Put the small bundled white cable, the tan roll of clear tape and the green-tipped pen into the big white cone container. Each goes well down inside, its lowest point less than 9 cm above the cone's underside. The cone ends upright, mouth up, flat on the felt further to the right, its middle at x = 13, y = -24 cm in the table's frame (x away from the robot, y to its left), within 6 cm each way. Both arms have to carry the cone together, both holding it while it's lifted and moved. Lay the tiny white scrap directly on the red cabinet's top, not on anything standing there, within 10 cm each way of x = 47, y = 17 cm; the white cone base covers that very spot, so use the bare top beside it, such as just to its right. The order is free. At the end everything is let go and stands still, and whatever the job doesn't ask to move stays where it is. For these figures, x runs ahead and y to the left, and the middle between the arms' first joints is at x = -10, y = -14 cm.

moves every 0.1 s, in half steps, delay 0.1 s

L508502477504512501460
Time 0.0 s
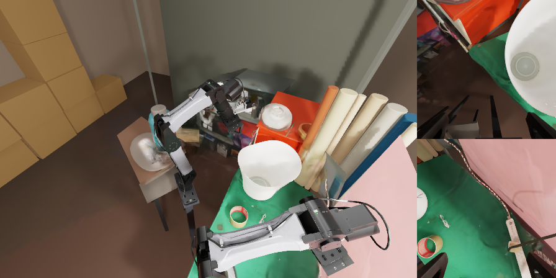C544 R577654297541589518536503407092 L529652423544588516533501406092

L516504455506524502460
L529508419510542503471
L535508397514554502491
L538504386518562501495
L538498386519562497500
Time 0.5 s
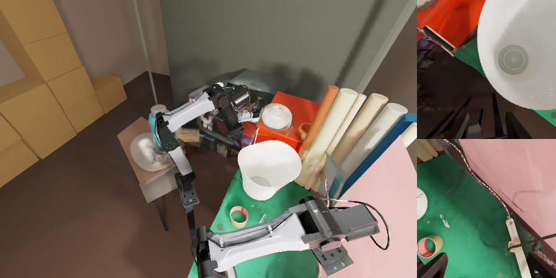C544 R577654297541589518536503407092 L535655407544590507506505400044

L537498388519562497500
L539502388519562497500
L545506390521564499500
L551510389520564501500
L556506388521564499500
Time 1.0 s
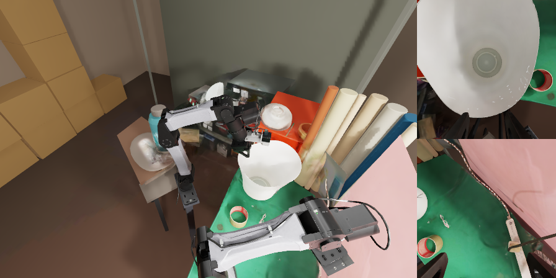C544 R577654297541589518536503407092 L542657382542591497462514409044

L556496386518566494500
L552496387518566494500
L551500391518568494500
L547514399521568499500
L541524405523568500500
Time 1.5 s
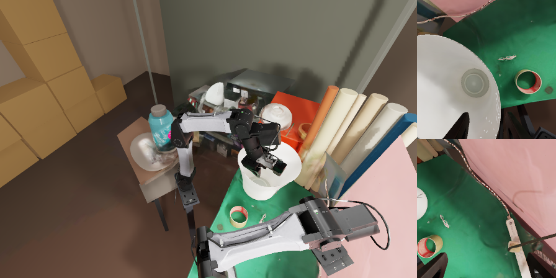C544 R577654297541589518536503407092 L552660359537592489427522435044

L536536416524568502500
L530544425528568505500
L526554439530568506500
L519564449533568507500
L511578466537568510500
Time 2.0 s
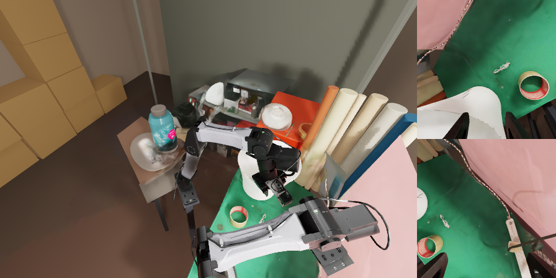C544 R577654297541589518536503407092 L558671345527596491407524474044

L513586474539566510500
L511602488541564511500
L506616502545564512500
L501630511548564513500
L503632513548562513500
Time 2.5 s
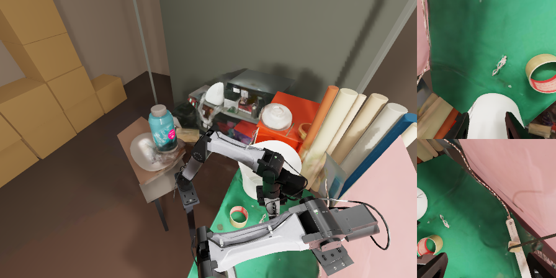C544 R577654297541589518536503407092 L559690343518598506403517516044

L505630514549562511500
L506626516547560510500
L507610514539552508500
L505598514533544507500
L503580511524530504500
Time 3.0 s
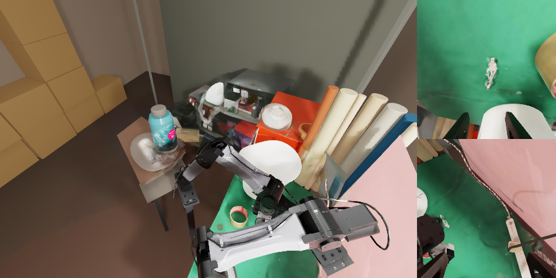C544 R577655297541589518536503407092 L560713345517596524413504548044

L499572510515520504500
L498548508512512503500
L495532505509508504500
L493520504507506504500
L488518505509506506500
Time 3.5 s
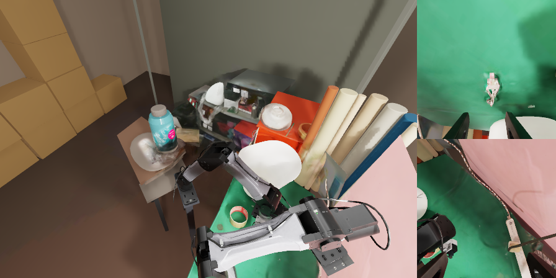C544 R577655297541589518536503407092 L562720346521594526416504554044

L486518507508504508500
L483518508508504508500
L483516508508504508500
L484510506507502506500
L488504505505502505500
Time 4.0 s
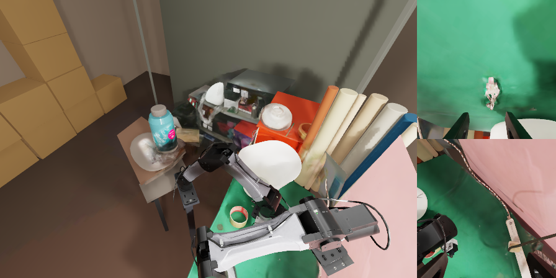C544 R577655297541589518536503407092 L561721346520594527417502555044

L490502506
L492500506
L492500506
L495500505
L497500503
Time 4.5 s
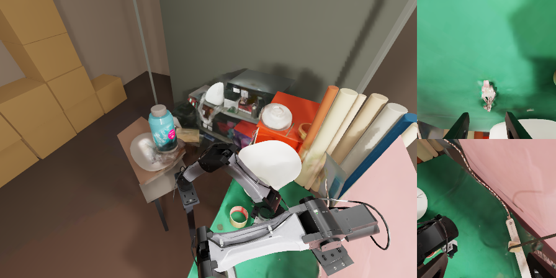C544 R577655297541589518536503407092 L560722346519594529417500556044

hold
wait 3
L502506501
L502512501
L502512501
L502516499
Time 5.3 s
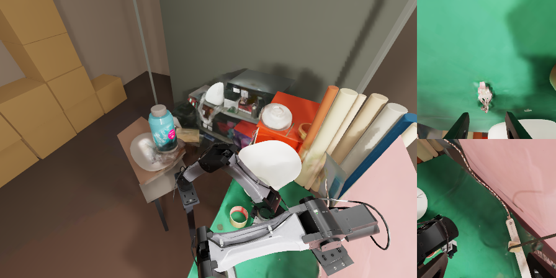C544 R577655297541589518536503407092 L559723347517594530417497556044

L505516497
L507514496
L510516492495500495500
L513516489496500493500
L513514489496500493500
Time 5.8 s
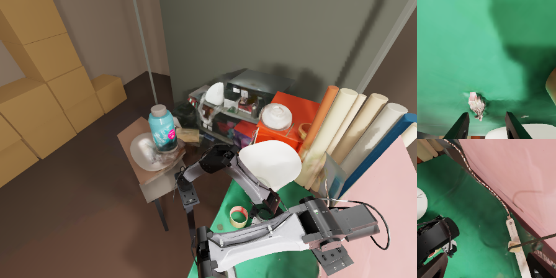C544 R577655297541589518536503407092 L558725348515594531417495556044

L515516489496500493500
L515518489496500493500
L513518489496500493500
L511524488495498495500
L500500500500500500500
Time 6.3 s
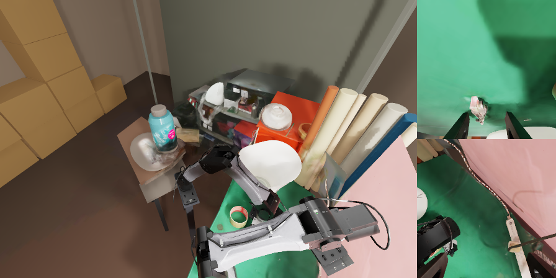C544 R577655297541589518536503407092 L559726348517593531417496556044

hold
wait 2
L500500500500500500460
L500500500500500500460
L500500500500500500479
L500500500500500500492
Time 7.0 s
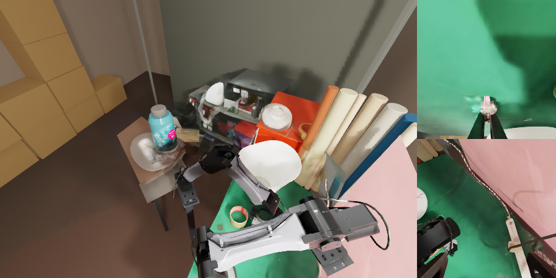C544 R577655297541589518536503407092 L559726348517593531417496556009

L500500500500500500492
L500500500500500500492
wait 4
R500500500500500500460 L499474496498498499492
R500500500500500500460 L498446491496496499492
R500500500500500500461 L500402484483484495492
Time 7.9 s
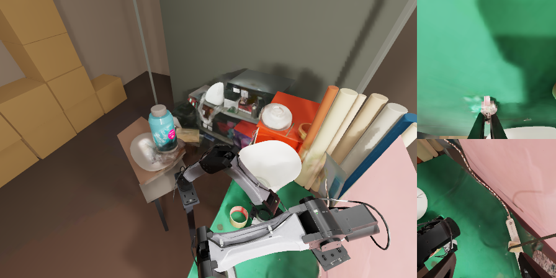C544 R577655297541589518536503407053 L558725348515593533417494556009

R500500500500500500481 L505364472470472488492
R500500500500500500490 L503334466455458482492
L498312467445448480492
L496304468440442478492
L492310473439438480492
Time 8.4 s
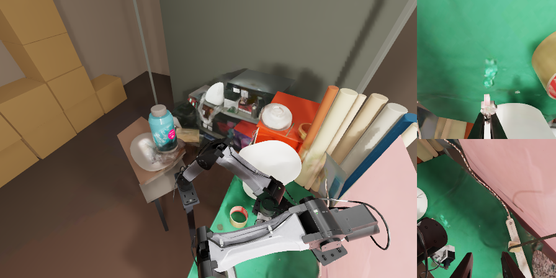C544 R577655297541589518536503407034 L559702343518597518408510539009

L488328482440436483492
L487340486442434485492
L489356501444430485492
L495362511444428484492
L497376526448426485492
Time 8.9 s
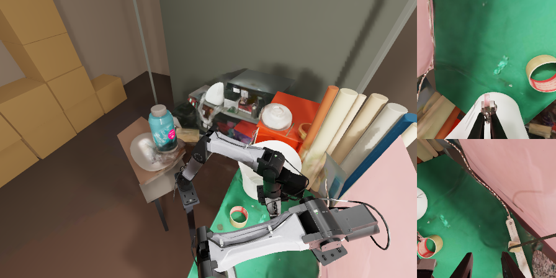C544 R577655297541589518536503407034 L559679342522597499403522498009

L500384533451426483492
L504396540455424482492
L504404547457424483492
L508414556459422481492
L511418563459422481492
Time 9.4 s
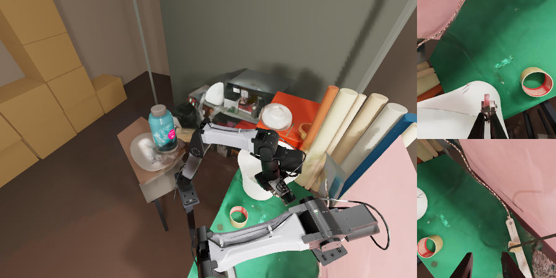C544 R577655297541589518536503407034 L560670351526596495413521456009

L513428571464420480492
L512440575465420483492
R486516513500502500500 L509456577469422486492
R475532526499506502500 L511464579470422488492
R453558546499512502500 L512476580471422486492
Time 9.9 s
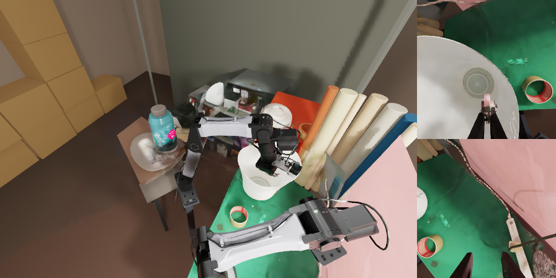C544 R576658299538591519536504407034 L562666370530595498449514415009

R442564555499518496500 L514482580471420484492
R437572560500524494500 L516512581473422483492
R441574561500532492500 L528530577474426479492
R447578563501536490500 L533562558480442474492
R450580564501540490500 L541582540483458471492
